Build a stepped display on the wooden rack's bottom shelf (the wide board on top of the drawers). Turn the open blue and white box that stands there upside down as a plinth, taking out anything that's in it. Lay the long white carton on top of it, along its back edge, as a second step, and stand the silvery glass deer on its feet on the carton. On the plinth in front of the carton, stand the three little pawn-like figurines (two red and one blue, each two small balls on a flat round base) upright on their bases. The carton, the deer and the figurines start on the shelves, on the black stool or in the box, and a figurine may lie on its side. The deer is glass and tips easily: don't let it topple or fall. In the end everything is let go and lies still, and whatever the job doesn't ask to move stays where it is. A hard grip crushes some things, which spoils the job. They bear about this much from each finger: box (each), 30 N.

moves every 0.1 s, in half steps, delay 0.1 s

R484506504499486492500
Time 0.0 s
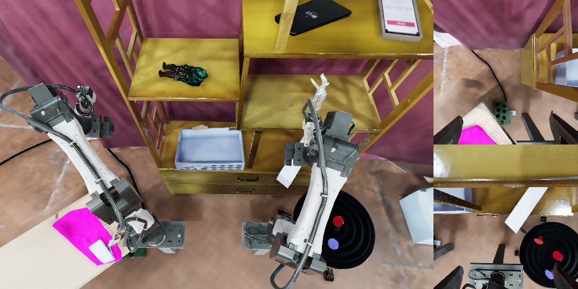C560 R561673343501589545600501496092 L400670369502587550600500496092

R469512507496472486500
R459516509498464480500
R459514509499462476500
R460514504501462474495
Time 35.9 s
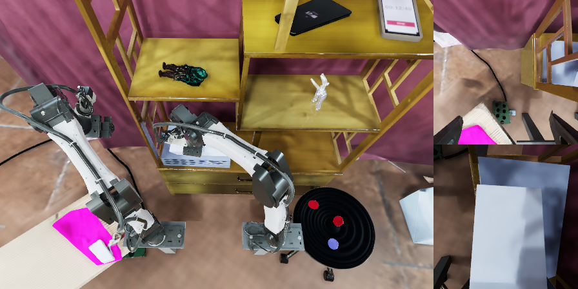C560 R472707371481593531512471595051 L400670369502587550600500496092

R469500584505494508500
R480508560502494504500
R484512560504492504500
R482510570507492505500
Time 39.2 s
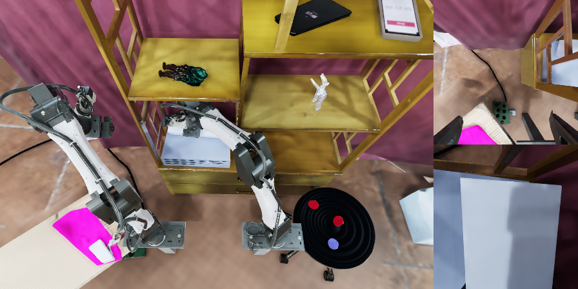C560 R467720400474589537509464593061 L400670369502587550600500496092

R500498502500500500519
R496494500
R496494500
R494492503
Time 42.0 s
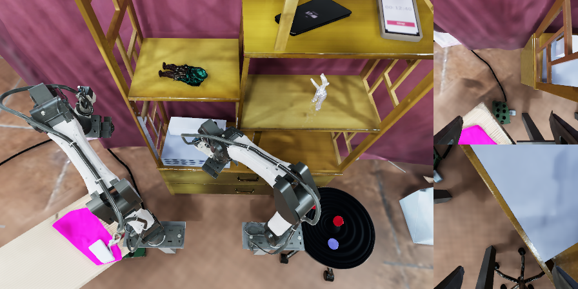C560 R497719356489598517560493580091 L400670369502587550600500496092

R542524465495524494495
R552530458495528492495
R563538449493530493500
R547526469497524494500
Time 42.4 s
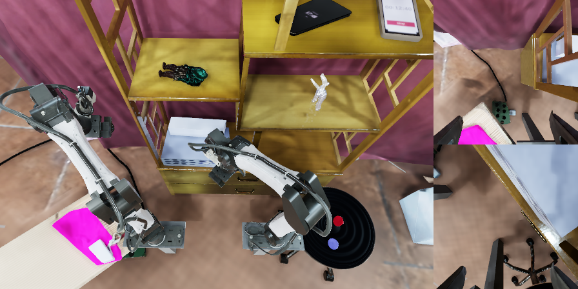C560 R505723348493599514568495573086 L400670369502587550600500496092

R551526472497526494495
R559532469495530492495
R570538462495534492500
R551528474497526492500
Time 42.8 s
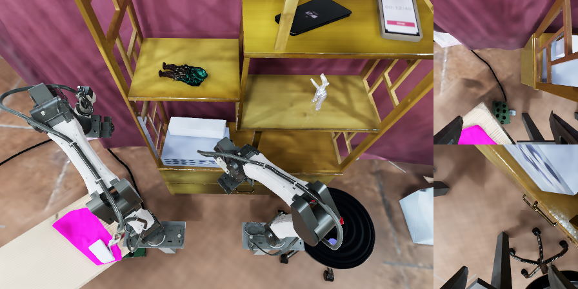C560 R513727341496599511577496564082 L400670369502587550600500496092

R554528476497528492500
R563532473497530492500
R577538465497534492500
R579538467497536492495
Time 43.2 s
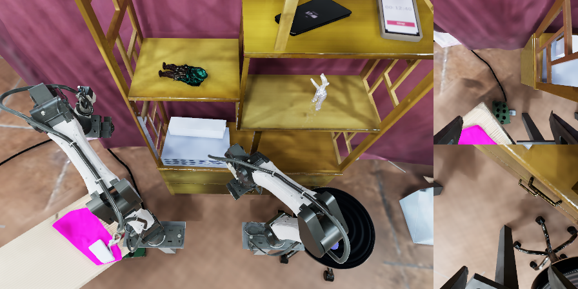C560 R522731336499600509585497552082 L400670369502587550600500496092

R581538471497538492495
R574534474497534492500
R576530478499536492495
R580528481499538492495
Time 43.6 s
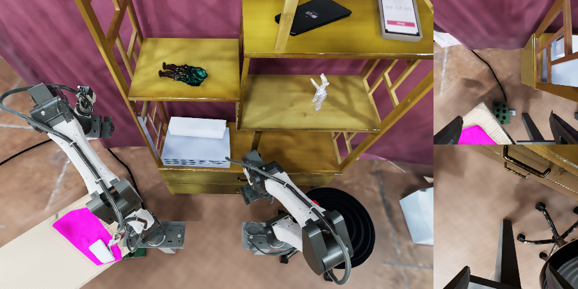C560 R534736331501600508594496534076 L400670369502587550600500496092

R565522485497530492500
R567516491495530492500
R578512493495534494500
R588506496493538495495
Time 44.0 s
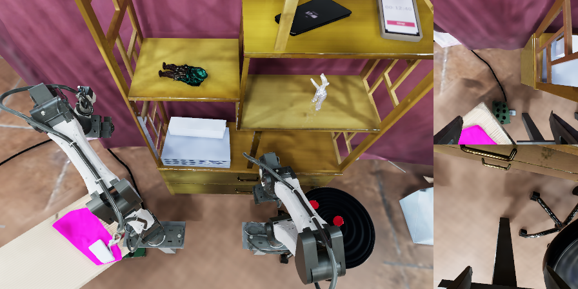C560 R546738330504600507599496511073 L400670369502587550600500496092

R589502500492536497495
R559500502492520497500
R558492516494518499500
R569484527496524498500
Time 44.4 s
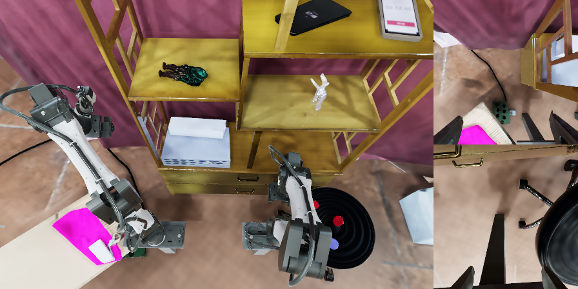C560 R558739328505600501599495488068 L400670369502587550600500496092

R563484525496522500500
R569488523496522500495
R577490522496524502495
R575492522496522502500
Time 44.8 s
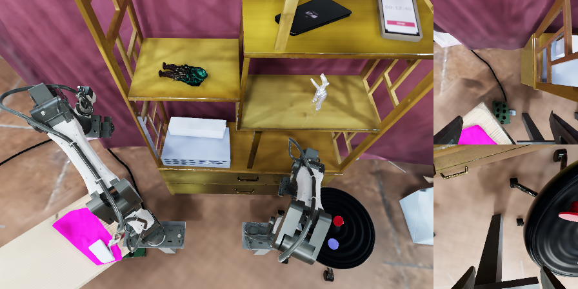C560 R568737331503600497596496472065 L400670369502587550600500496092

R577498520496522504500
R580502517496522504500
R582506513496522504500
R560504514498514502500
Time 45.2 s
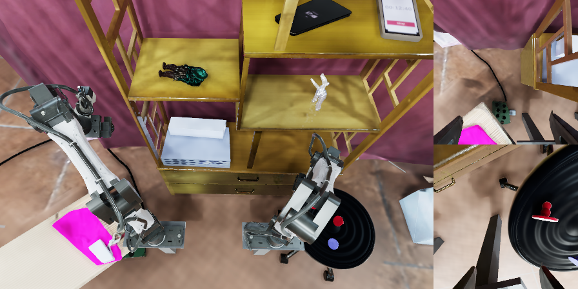C560 R581737332500600493590497457064 L400670369502587550600500496092

R549510511500510502500
R543516507500508502500
R543518505498508504500
R537516506498506502500
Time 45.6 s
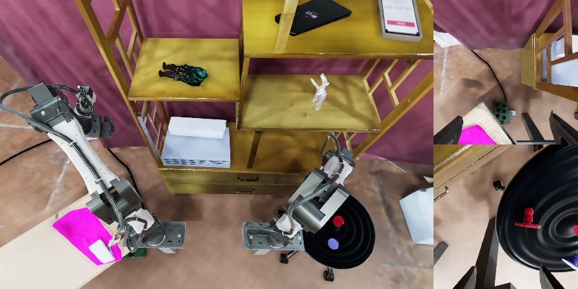C560 R588738332497600492586499450064 L400670369502587550600500496092

R533514508500506502500
R529512507
R527512507502504500500
R527512507502504500500
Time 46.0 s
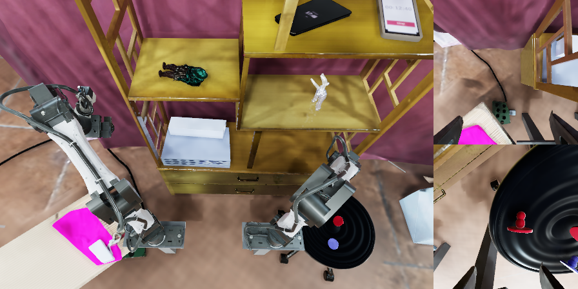C560 R592740331495599491584499446064 L400670369502587550600500496092

R527512507500504502500
R525512507
R519510510
R515506510
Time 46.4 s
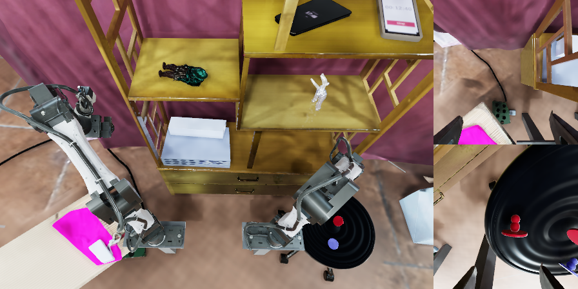C560 R594741331494599491583500444064 L400670369502587550600500496092

R515504510
R513504511
R513506509
R513506509
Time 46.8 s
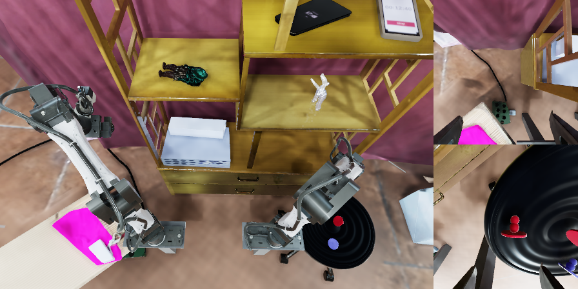C560 R594741331494599491583500445064 L400670369502587550600500496092

R509504505
R504502504
R502500504
R502500502
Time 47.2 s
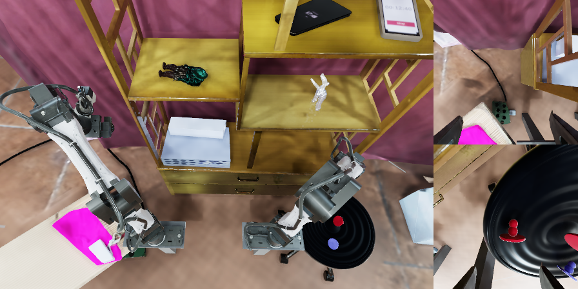C560 R595742332494599491583500445064 L400670369502587550600500496092

hold
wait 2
R501520494497508510500
R503540490494516523500
R502556486494520533500
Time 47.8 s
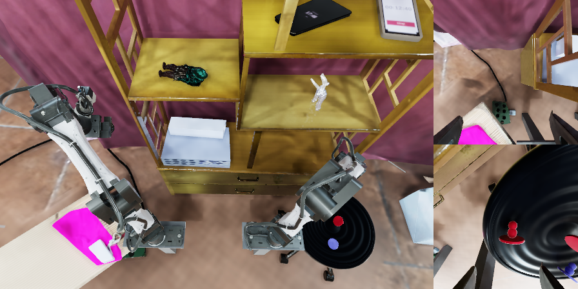C560 R596744331491599491582502443064 L400670369502587550600500496092

R500556486494522537500
R495546492497516526500
R487536495498510516500
R484524498499504508500
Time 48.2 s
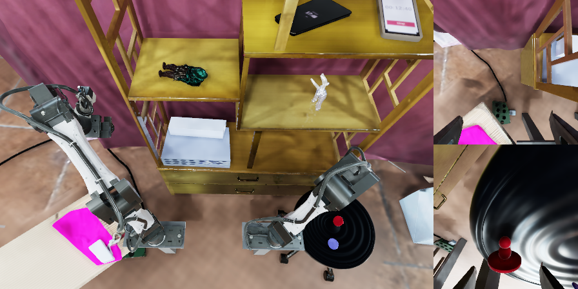C560 R598753329474596489575513435064 L400670369502587550600500496092

R484518498499504506500
R481514494498504504500
R481514492498502504500
R479510488497502506495
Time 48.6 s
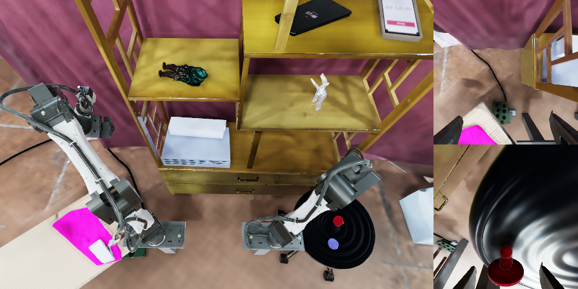C560 R598755330474596491574514434064 L400670369502587550600500496092

R474508487495502509495
R476508486495502507494
R479508488495502507494
R476508486495502507494
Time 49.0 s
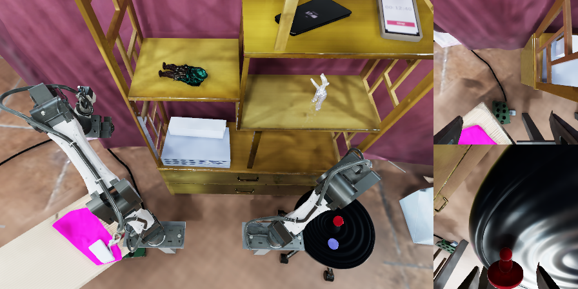C560 R598756330474596491574514434056 L400670369502587550600500496092

R481506490496502504494
R487504493498502504494
R494502499498502502494
R498500500500500500494
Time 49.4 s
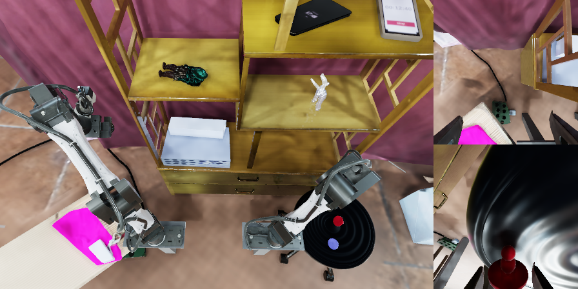C560 R596757329471595490573515433047 L400670369502587550600500496092

R500500500500500500494
R500500500500500500494
R500500500500500500494
R500500500500500500495
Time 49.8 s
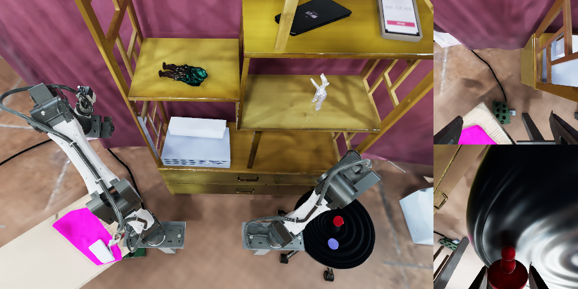C560 R596757329471595489573515433041 L400670369502587550600500496092

R500500500500500500495
R500492500500500500507
R502486500
R504466502
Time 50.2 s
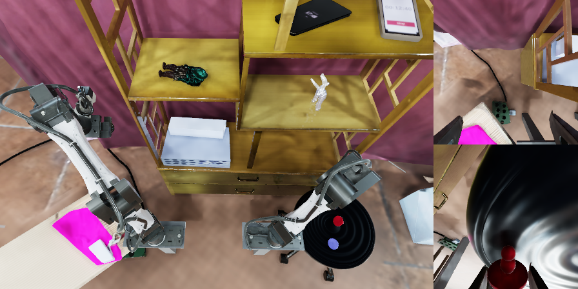C560 R595757329471595489573515433041 L400670369502587550600500496092

R506446503
R517450510503500494500
R530460519509500487500
R526474515507500489500
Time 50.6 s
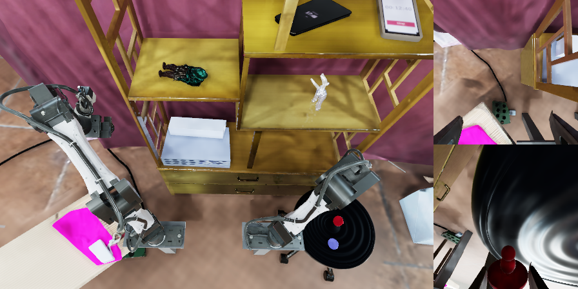C560 R593753328467594487572516433041 L400670369502587550600500496092

R519478512505500491500
R519478510505500491500
R519478510505500491500
R517482510505500493500
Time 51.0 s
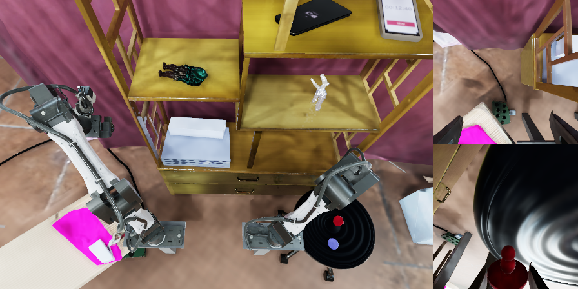C560 R595752328469594488572515433041 L400670369502587550600500496092

R511488507
R502496502
hold
hold
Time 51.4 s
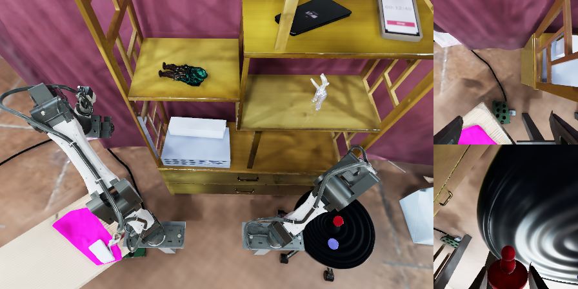C560 R596750329471595490573515433041 L400670369502587550600500496092

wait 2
R475470509504490498500
R450438518510482495500
R426442522515474492500
R408468520516470496500
R401492511512470501500
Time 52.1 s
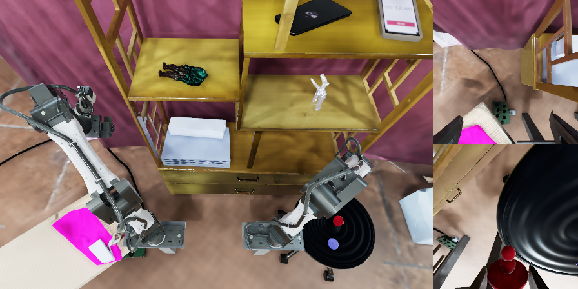C560 R590740332478597494579514440041 L400670369502587550600500496092

R400502505512468503500
R402504503514468500500
R408508502514470500500
R407512498514470500500
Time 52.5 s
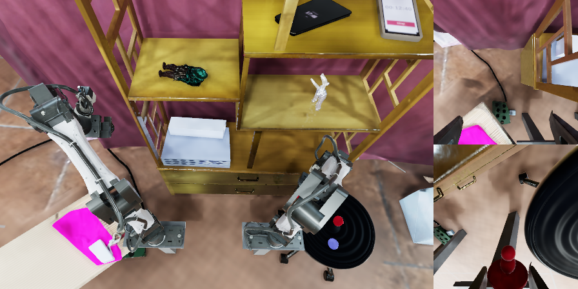C560 R575737333480598499588517456041 L400670369502587550600500496092

R407516494514470502500
R413516491512472503500
R414516489513474505500
R410518486515472504500
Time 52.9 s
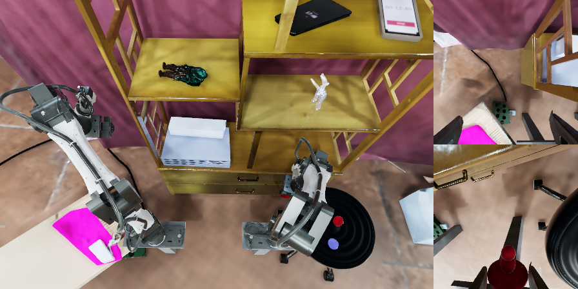C560 R561737333482598506595519474041 L400670369502587550600500496092

R416518485513476507500
R416512485511478509500
R412508486509478511500
R414506485509478511500
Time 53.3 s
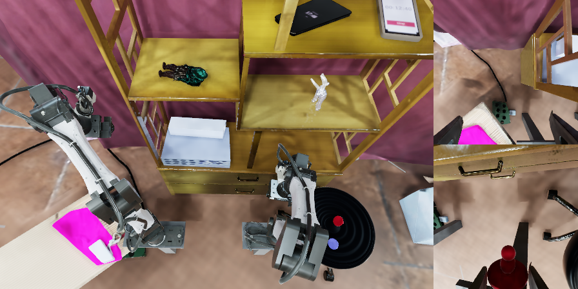C560 R548737332479597513597522493041 L400670369502587550600500496092

R414500489507480513500
R415494493507482513500
R413490495508482515500
R416486501508484515500
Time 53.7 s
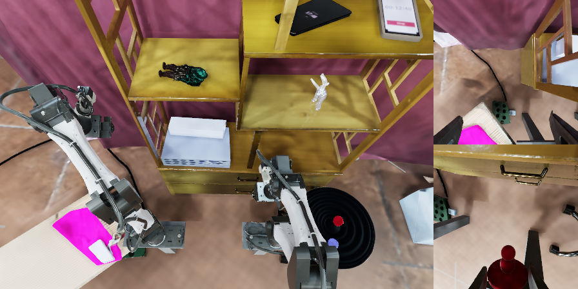C560 R534734332472594519596526511041 L400670369502587550600500496092

R420482509506484513500
R421478515507486513500
R445480516505492510500
R445476526509492509500
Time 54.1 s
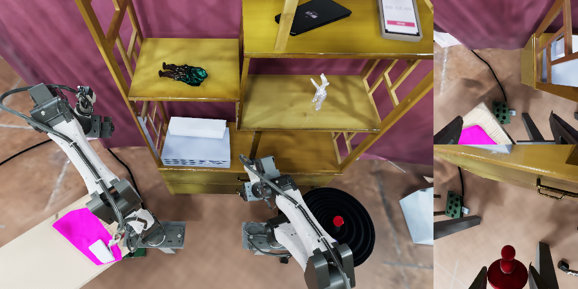C560 R521730333463590522591532525041 L400670369502587550600500496092

R438476537513488507500
R427470546517484508500
R451482532512490503500
R454486535514492502500
